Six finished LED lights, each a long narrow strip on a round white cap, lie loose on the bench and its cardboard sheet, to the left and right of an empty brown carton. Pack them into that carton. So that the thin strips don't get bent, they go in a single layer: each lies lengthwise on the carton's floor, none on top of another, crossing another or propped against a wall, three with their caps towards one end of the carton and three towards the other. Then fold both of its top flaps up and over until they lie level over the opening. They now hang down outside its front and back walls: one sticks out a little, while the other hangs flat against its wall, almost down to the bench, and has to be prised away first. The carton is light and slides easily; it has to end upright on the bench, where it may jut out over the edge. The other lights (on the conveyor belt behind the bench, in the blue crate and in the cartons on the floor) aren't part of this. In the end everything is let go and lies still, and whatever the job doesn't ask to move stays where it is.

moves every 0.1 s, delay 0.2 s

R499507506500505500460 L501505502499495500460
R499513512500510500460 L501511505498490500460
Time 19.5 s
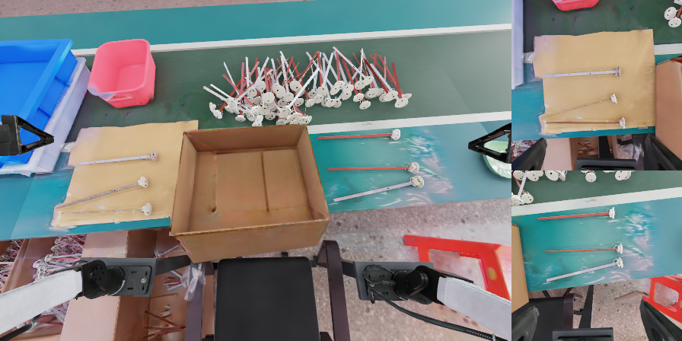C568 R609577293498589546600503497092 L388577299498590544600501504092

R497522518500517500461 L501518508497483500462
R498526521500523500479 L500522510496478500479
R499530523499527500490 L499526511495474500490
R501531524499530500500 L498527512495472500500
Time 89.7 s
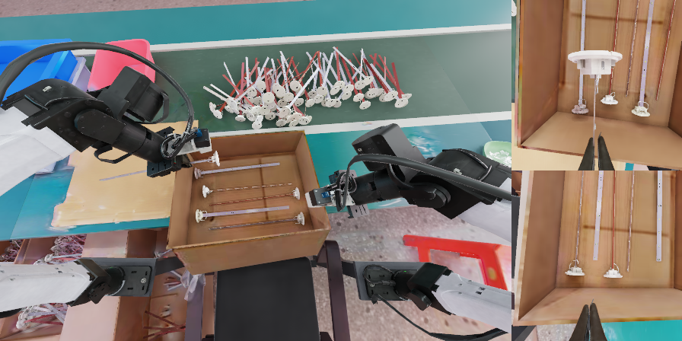C568 R540618274447585498482491598000 L458609298532595508520502402002

R519503478503490515500 L527514510500497509498
R523510476503489516500 L536515510500498509498
R513502482505490514500 L525516509500498509498
R506507482506489515500 L525516510501497508498
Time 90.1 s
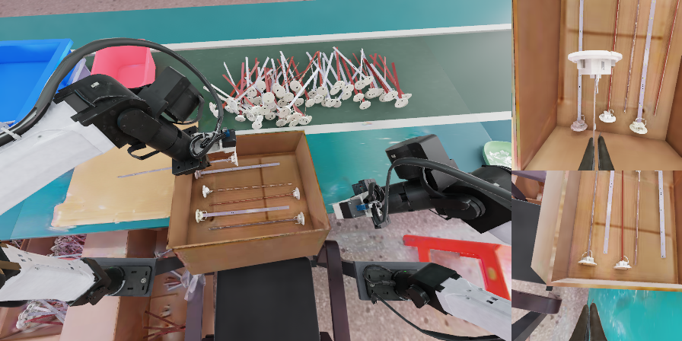C568 R549619269438578496479488597000 L470610299527596507519502402002

R504514480505489515500 L528515511501498508498
R505522478504490516500 L536517511501498508498
R502514483505491513500 L527519509501498508499
R499514484505491514500 L527521510501498506498
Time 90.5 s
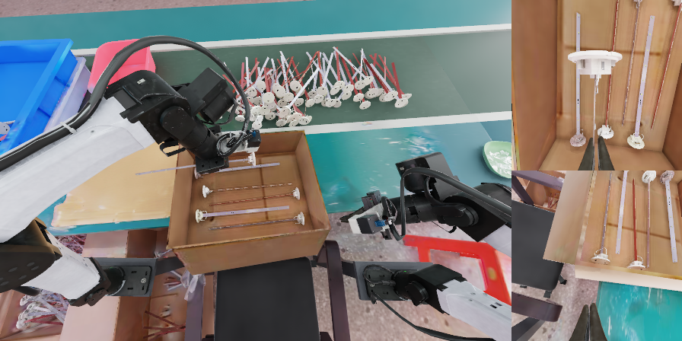C568 R554626263429570493474484595000 L481611300523597506518502402002

R497518485505491514500 L529521512502499505499
R497525481503491515500 L536524513502500505498
R497517484502492512500 L526525509501500506498
R493515484502493512500 L524531510501500503498
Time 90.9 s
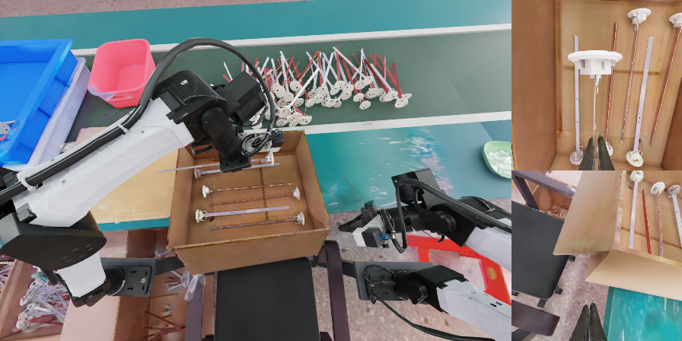C568 R555634259422562489469477593000 L493614301521598506518503402002

R489516486503493512500 L524534513501500500498
R488522481500492512500 L529538515501501498498
R490514482498494510500 L522535510
R482504485498495507500 L518541507499502498498
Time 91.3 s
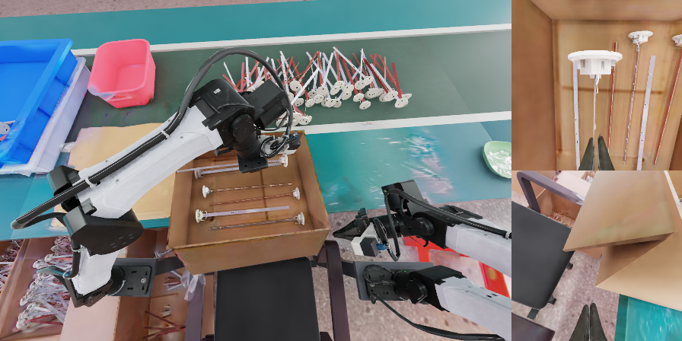C568 R554643255417554487466471590000 L502619303523597507516503401002

R474496490499497505500 L517544508499502495498
R472494490495499503500 L511550505497502497498
R478495490491502500500 L503542501496502499498
R485497492490504498500 L501536501497502499499
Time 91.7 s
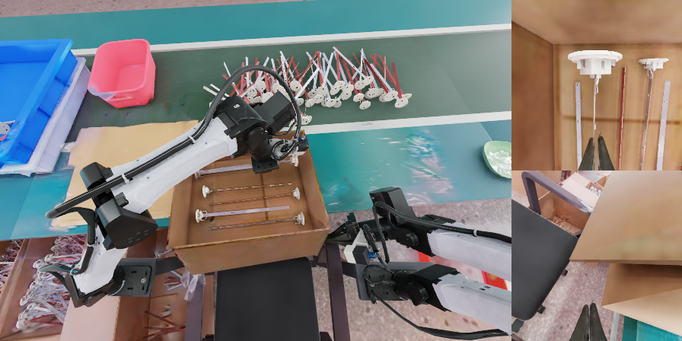C568 R549647253415549484462462585000 L510628307529595509515504401002

R489499495491504498500 L497535500497502501498
R491499497494503498500 L495533500498502502498
R493499497495502498500 L494529501
R494500496496502498500 L493528501499501503498
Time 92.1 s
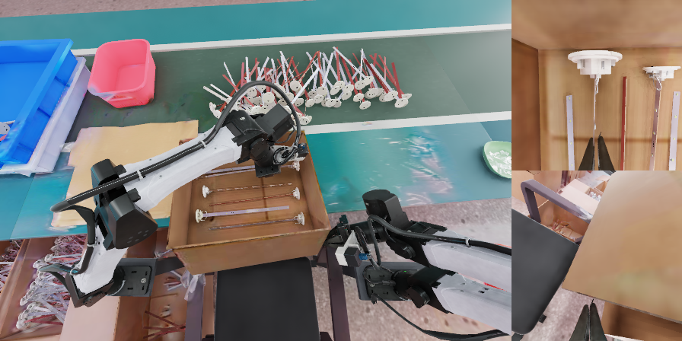C568 R542646251414547482463465586000 L514637306534594506513501401002

R495500497497501498500 L493526501
R495501497497501498500 L493525502
R495500498 L493525502499501502499
R495500498 L493526502
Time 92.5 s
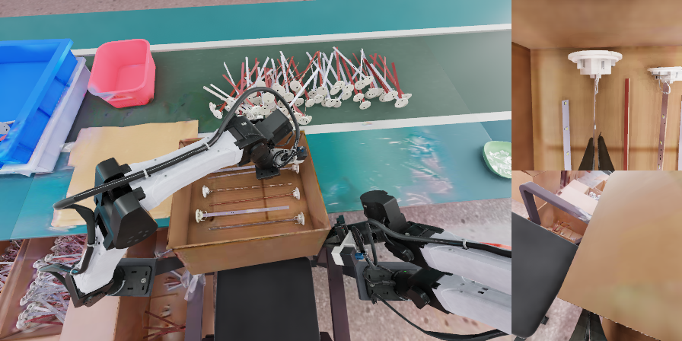C568 R541646251414548482464467587000 L514641306535594505513501401002

R496500497 L491525501498501503498
R497501497 L491521502499500503498
R498501497 L491520502499500503499
R499501497 L491518502499500504499
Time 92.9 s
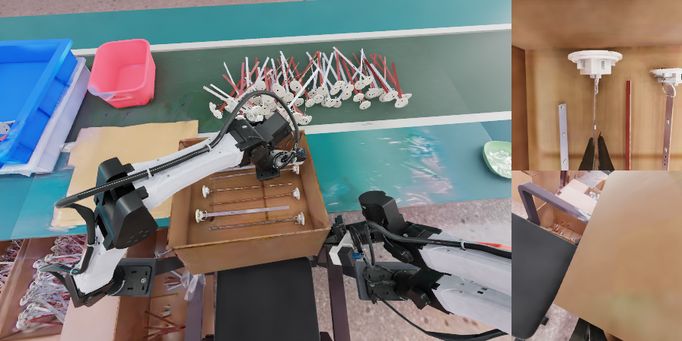C568 R539645251414548482464468588000 L515643306536593505512501401002

R499500497 L491516503499500503499
R499500497 L492516503499500503499
R499500498 L492516503499500503498
L492515503499500503499
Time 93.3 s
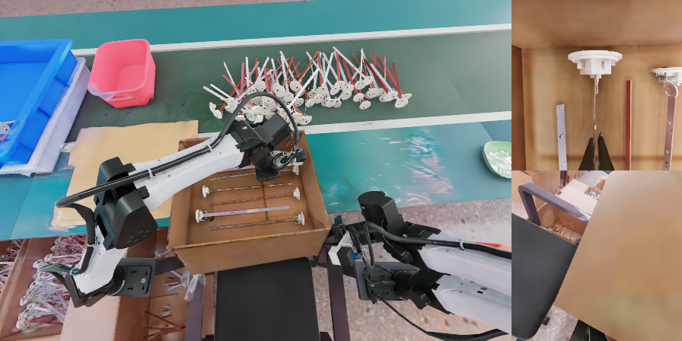C568 R539646250414548482464469588000 L514644306536593505512501401002

L494513502
L496511501
L498509500
L498507499
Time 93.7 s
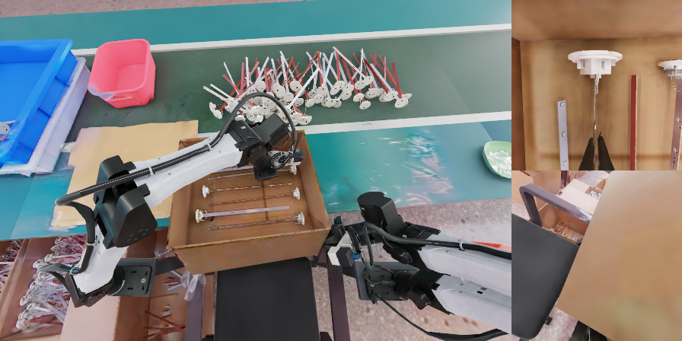C568 R539646250415549482464470588000 L513646307535594504512500401002

L499503500
hold
hold
hold
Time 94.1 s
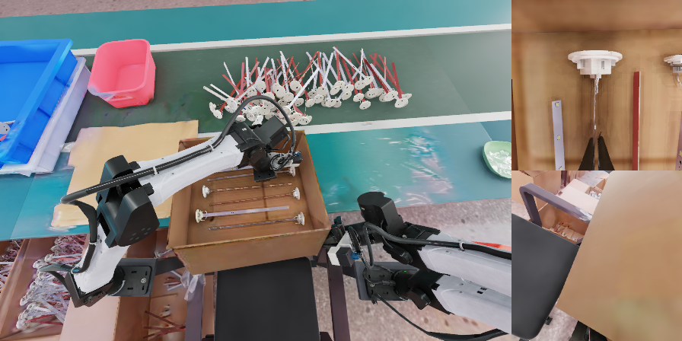C568 R539646250414549482464470588000 L512648306533594503512500401002

hold
L500502501
L500505501
L500505500501500501535
L498505499500500501535
L499504499500500501520
L499503499
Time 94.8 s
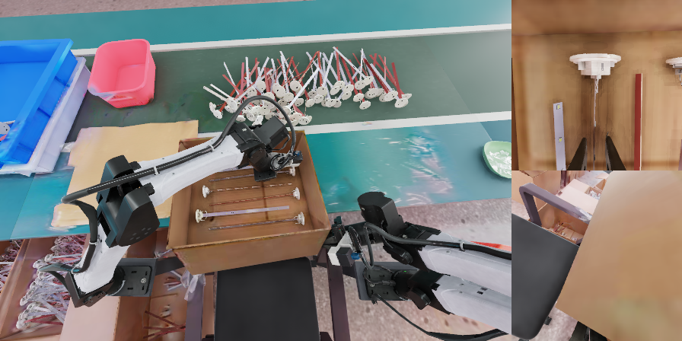C568 R539646250414548482464470588000 L513648307534594504512500401025

L499502499
L499502499
L497490499
L495476499
R500499499501499501500 L486465499
R500499499502498502500 L483452503502499498500
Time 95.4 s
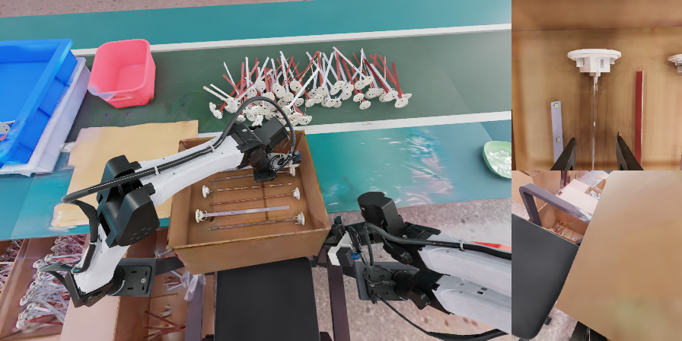C568 R539646250414548482464470588000 L511649306532595503512499401035

R500498498503496502500 L479442504503499497500
R500498497504495503500 L472441503504498496500
R499497496504494503500 L467449500503498497500
R499496495504493504500 L461457497502498499500
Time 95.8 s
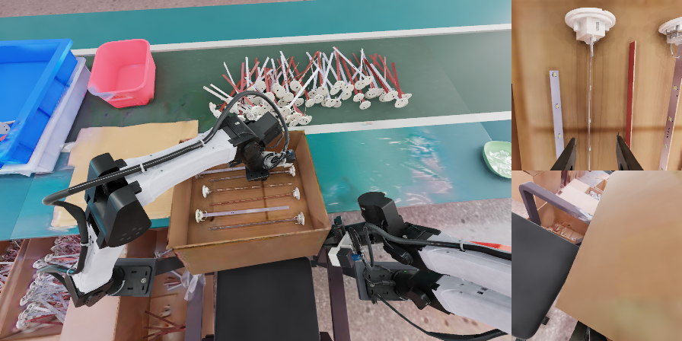C568 R539646250414548482463467587000 L504643305528596500513497401035

R499496496503494503500 L471467498
R498495496505492505500 L471467497502499498500
R497493496506491506500 L468466496502499498500
R497492495508490507500 L462463495502498499500
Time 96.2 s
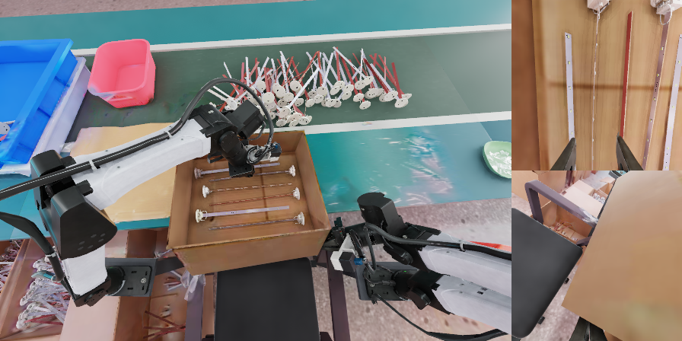C568 R539646249415548480459463584000 L493636305527596501516496401035

R497492497506491506500 L471464498503498498500
R496491496507490507500 L471465497503498497500
R495489497509489508500 L467468495503498498500
R494487497510488509500 L460467493502498499500
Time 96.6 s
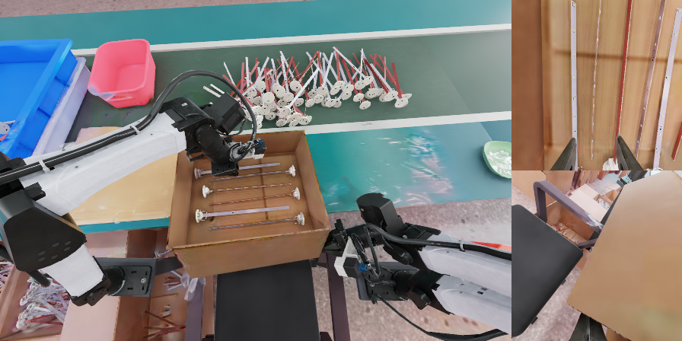C568 R540645247415546476454456578000 L482630304525597501518496402035

R494488498508490508500 L470469496503498498500
R494484495509490509500 L471469496504498497500
R494480493509489510500 L467472494503498498500
R494476491510488511500 L460471493503497498500
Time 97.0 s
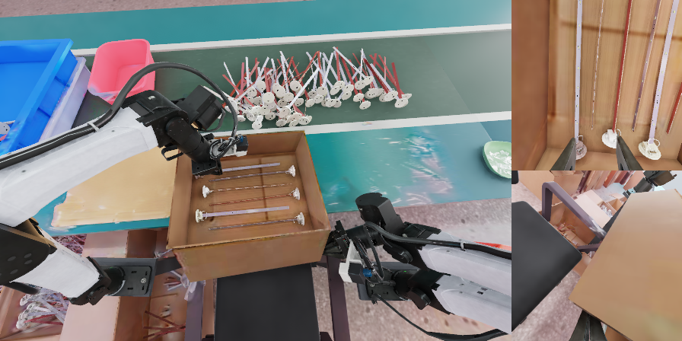C568 R540644245415544472450448570000 L471625303524597501522496402035

R494479495509490510500 L470473495504498498500
R494472495507496508500 L470473494504499498500
R495464493504500506500 L466475492503499498500
R497458491501504504500 L459475492503498498500
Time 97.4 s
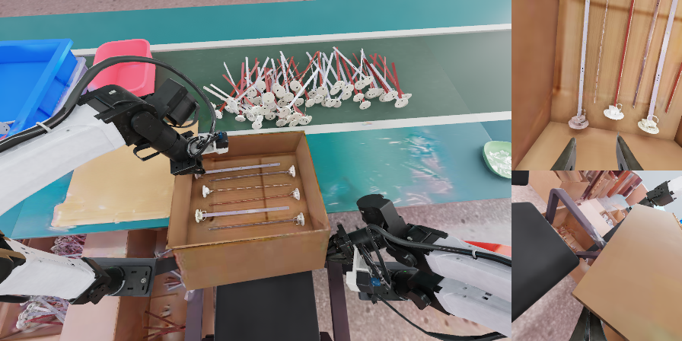C568 R540640242415542468448440560000 L460620302524597503525497403035

R499471494497506500500 L470476494504498498500
R499473499495507498500 L471476492503499498500
R499471503494508497500 L467478490502499498500
R497460507497509499500 L460478490503498498500
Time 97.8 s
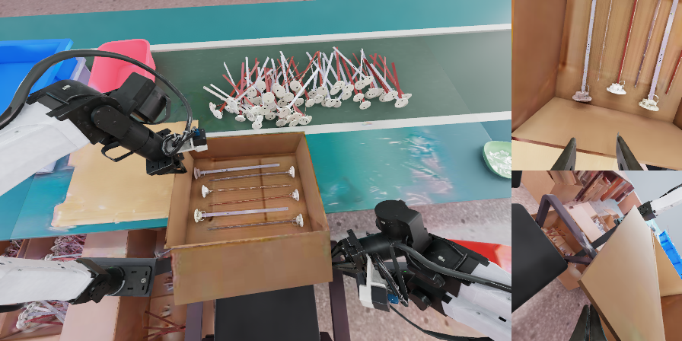C568 R539629238412538471452434557000 L449615301523597505529498404035

R495464510500508501500 L471479492504499497500
R494464515500508501500 L472479491504500497500
R495465519499508499500 L469481489502500498500
R494460524499508500500 L463480488502499498500
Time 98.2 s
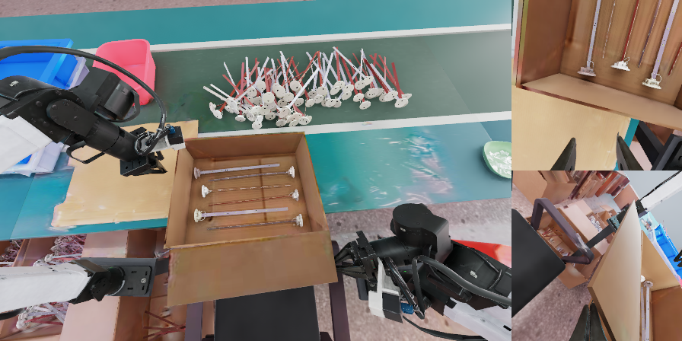C568 R539621238411539476456435562000 L437612299522597506533499406035

R495466521500507501500 L474481491503500497500
R495472527500507500500 L474482491504501497500
R495475532499508500500 L470482489503501497500
R494473539500509500500 L464481488503500497500
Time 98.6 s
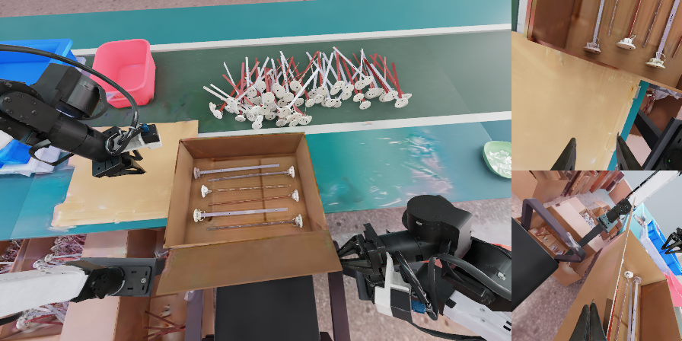C568 R538612243410539481459436564000 L425608298520598507536499407035

R496478530501507501500 L475483490504501497500
R495484533501504500500 L478485493504503497500
R494489540501503499500 L477486494503503497500
R493490544502502499500 L474486495504502497500
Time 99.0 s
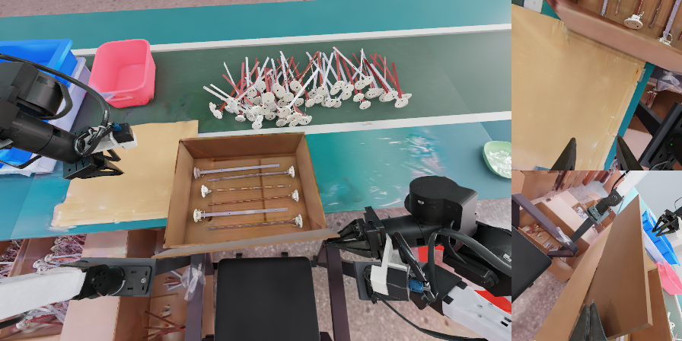C568 R536607252409540487463437568000 L413606296520598507539499408035

R493499542503500496500 L486486498505503497500
R493504539504499494500 L498486500506504497500
R493506536505499494500 L504486500505503497500
R495510531506502494500 L505486500505502496500
